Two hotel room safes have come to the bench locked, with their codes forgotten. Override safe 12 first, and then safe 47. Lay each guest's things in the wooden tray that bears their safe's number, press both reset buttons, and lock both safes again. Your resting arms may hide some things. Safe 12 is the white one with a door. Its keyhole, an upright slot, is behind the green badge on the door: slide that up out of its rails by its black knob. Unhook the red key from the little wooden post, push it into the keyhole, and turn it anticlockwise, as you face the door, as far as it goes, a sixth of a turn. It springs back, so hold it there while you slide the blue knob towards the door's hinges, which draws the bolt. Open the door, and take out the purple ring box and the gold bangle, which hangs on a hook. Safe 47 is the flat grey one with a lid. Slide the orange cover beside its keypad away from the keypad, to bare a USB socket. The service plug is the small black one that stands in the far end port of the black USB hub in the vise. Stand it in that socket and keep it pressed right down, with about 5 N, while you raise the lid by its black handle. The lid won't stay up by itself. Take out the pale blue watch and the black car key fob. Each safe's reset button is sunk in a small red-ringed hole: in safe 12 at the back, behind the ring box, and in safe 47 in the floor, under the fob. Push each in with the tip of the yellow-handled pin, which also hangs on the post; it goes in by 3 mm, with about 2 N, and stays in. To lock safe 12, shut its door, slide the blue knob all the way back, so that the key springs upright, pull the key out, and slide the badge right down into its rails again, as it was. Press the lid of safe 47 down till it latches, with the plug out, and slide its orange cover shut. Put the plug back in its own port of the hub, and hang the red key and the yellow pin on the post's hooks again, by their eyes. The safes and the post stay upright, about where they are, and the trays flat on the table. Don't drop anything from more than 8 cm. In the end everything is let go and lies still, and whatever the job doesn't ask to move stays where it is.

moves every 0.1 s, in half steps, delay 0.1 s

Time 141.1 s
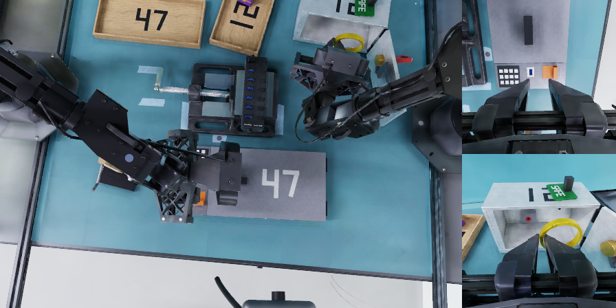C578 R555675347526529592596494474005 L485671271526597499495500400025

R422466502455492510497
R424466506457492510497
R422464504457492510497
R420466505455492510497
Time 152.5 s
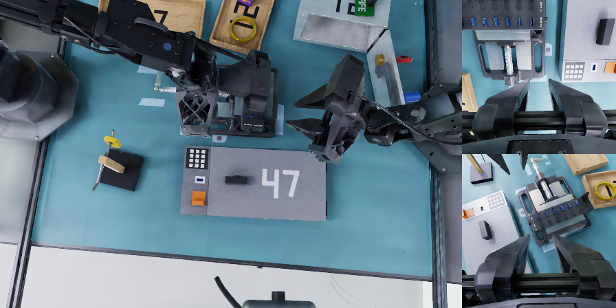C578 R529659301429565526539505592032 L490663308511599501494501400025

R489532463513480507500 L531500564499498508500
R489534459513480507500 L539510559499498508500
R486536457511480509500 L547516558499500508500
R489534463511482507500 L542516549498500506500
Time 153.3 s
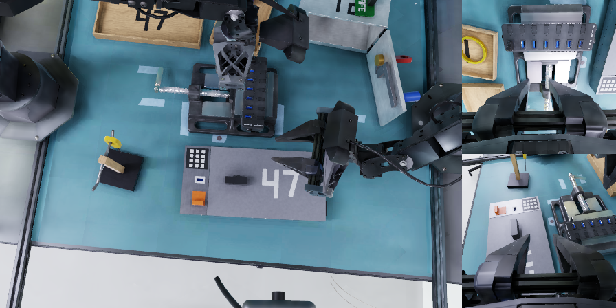C578 R522664286414549514518503598032 L502667329501600500494500400025

R485544465508486503500 L535512535
R485542469506488503500 L533512529498500504500
R486532473504492504500 L526508526
R488530477504494504500 L522506520
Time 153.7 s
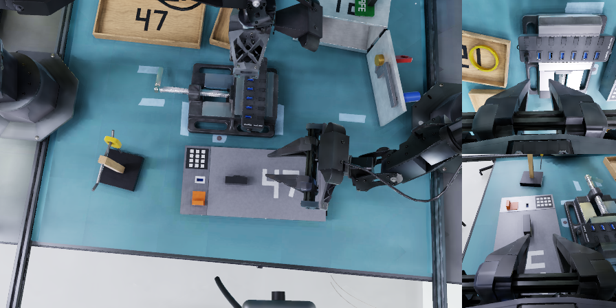C578 R519670280411545509511501599032 L507670335498600500494500400025

R491522485 L517502515
R493520489502496502500 L515502511500500500500
R493520491 L515500511
R493520491502498500500 L515502511
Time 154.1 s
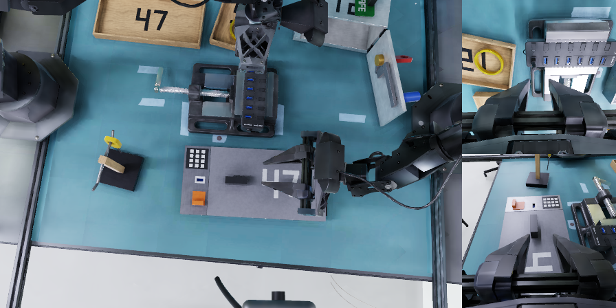C578 R518672277410543507508500600032 L509671337497600500494500400025

R495522488502496500500 L515502515500500500500
R495522486 L513502515
R495518492500498502500 L511500511
R498516494 L510496505
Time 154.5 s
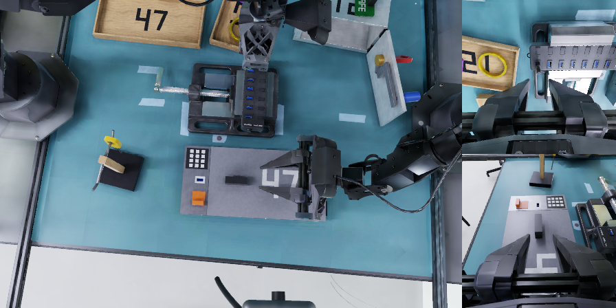C578 R516673275410542505506500600032 L511671339496600500494500400025

R500514498 L508496503
R500512502 L506498502
R500512502 L506498503
R502512502 L506498502
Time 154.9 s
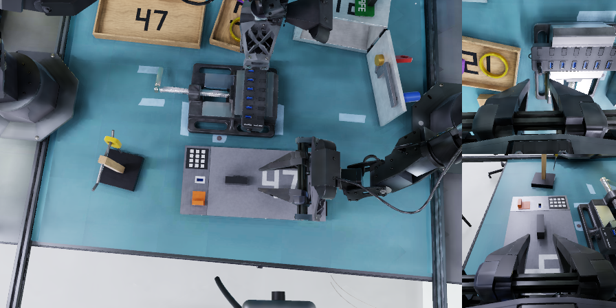C578 R516674274409542505505500600032 L511671339496600500494500400025

R502508500 L504498502
R502506500
R500504500
hold
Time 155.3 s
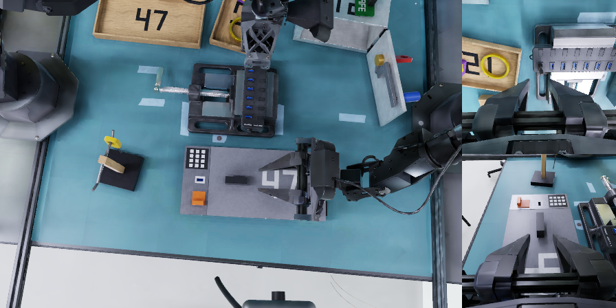C578 R516675274409542505505500600032 L512671340497600500494500400025

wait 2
L502516496
L502528494
L498532494
L491534493
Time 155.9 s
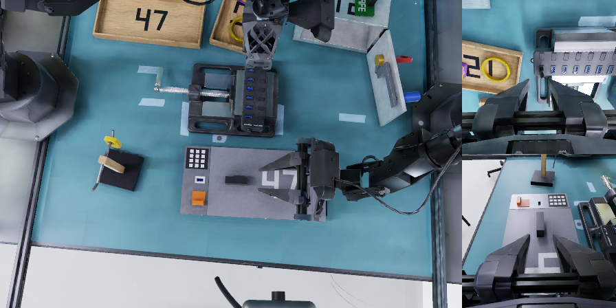C578 R516675274409542505505500600032 L513673340498600501494500400025

L491534491498500506500
L491534491498500506500
L491528493
L491526493
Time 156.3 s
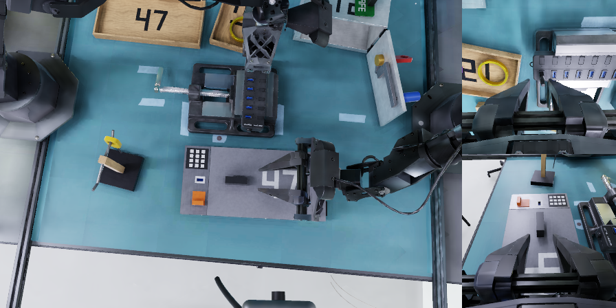C578 R516675274409542505505500600032 L513677340498600500494500400025

L489526493
L491528491
L491524493
L491518493
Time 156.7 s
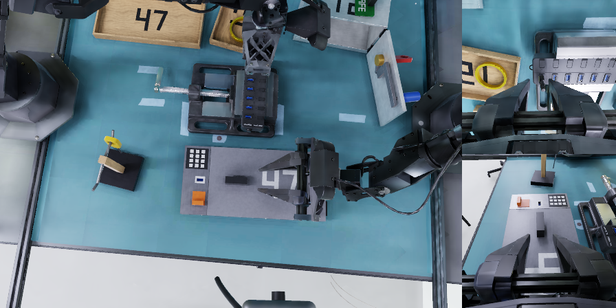C578 R516675274409542505505500600032 L513680340498600500494500400025

L491512493
L489512493
L489510493
L491508493
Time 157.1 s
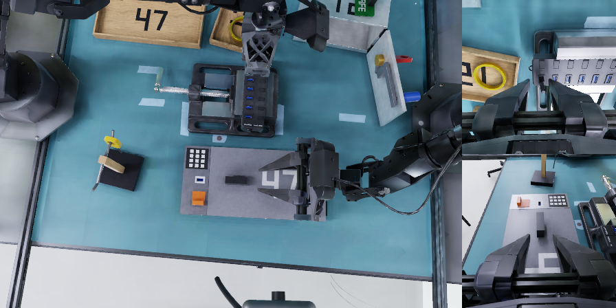C578 R516675274409542505505500600032 L512681340497600500494500400025

L498504494
L498502496
L500498494
hold
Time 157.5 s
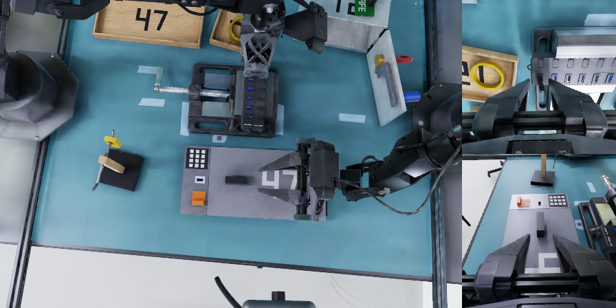C578 R516675274409542505505500600032 L512682339496600500494500400025

hold
hold
hold
hold
L500498502500500500475
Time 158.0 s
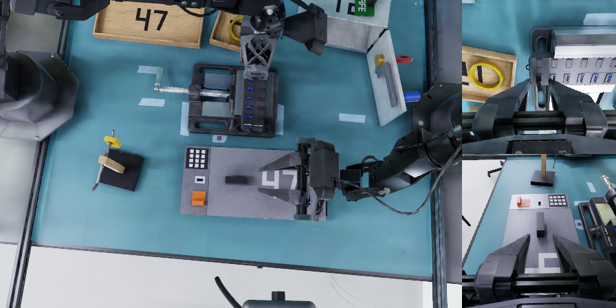C578 R516675274409542505505500600032 L512682339496600500494500400025

L500498502500500500475
L502498502500500500488
L502498502500500498494
L500500502500500500494
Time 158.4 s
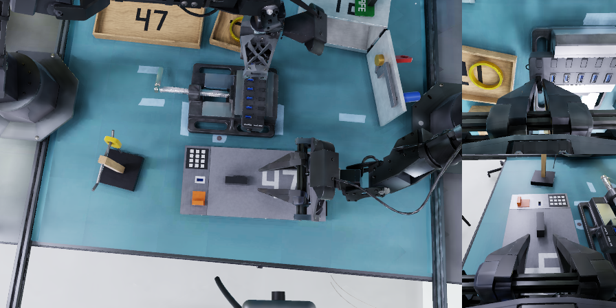C578 R516675274409542505505500600032 L512682339496600500494500400007

L502498502500500500494
hold
L502498504
L502490502
L502482500
L504472500
L504464502
L497440488
L494416474
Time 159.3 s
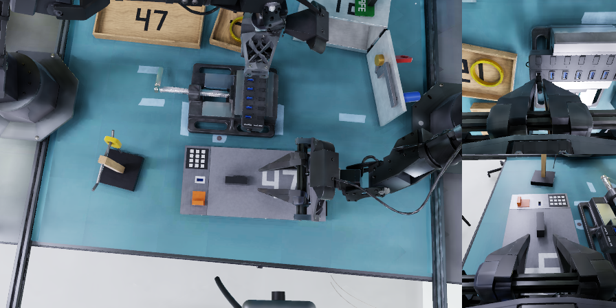C578 R516675274409542505505500600032 L511679339494600499494499400007

L486426451502500494494
L480448427501502490494
L469472418502502494494
L477484442
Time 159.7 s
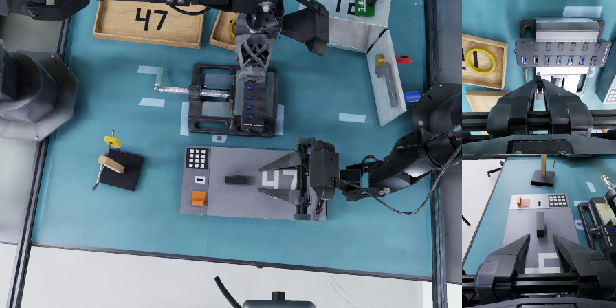C578 R516675274409542505505500600032 L508670331496600500495500400007

L475488446
L469490440
L464488429500500496494
L475490442
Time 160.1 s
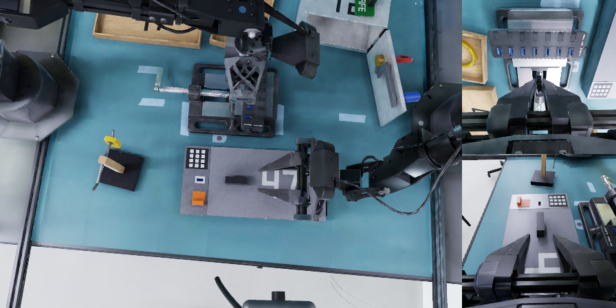C578 R516675274409542505505500600032 L504669321496600500496500400007

L475490442
L469492440502498496494
L464490427
L475492444
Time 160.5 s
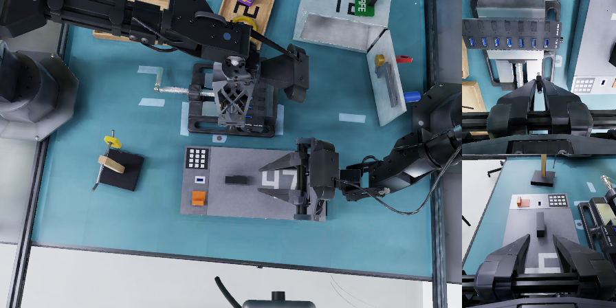C578 R516675274409542505505500600032 L499669310497600500497500400007

L475492446
L469494442
L464492429
L473492444
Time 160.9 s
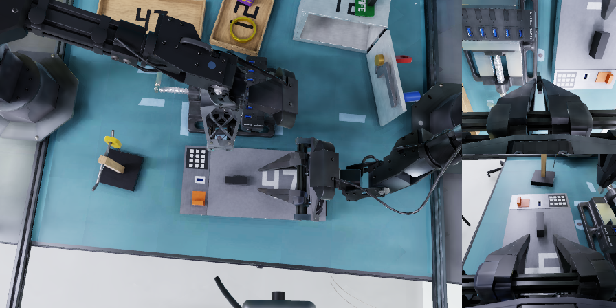C578 R516675274409542505505500600032 L495668299498600500497500400007

L474502446504504500494
L473510444508500501494
L471512440508500501494
L471530440515504507494
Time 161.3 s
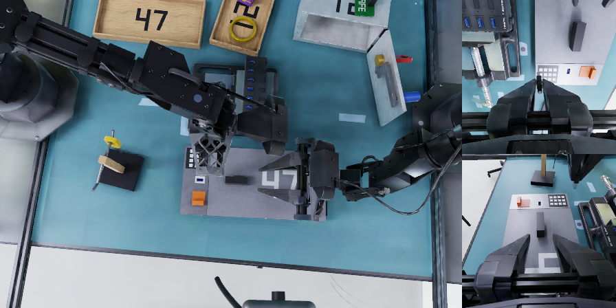C578 R516675274409542505505500600032 L491668289498600502497502400007

L478542454517502511494
L485546465519502510494
L496530474513502507494
L496524478510502505494
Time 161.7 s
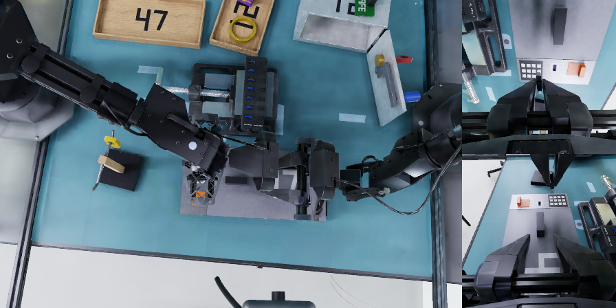C578 R516675274409542505505500600032 L487674281493599511495511401007

L497522484510502505494
L497520484510502505494
L495518484508502505494
L497514490506500503494
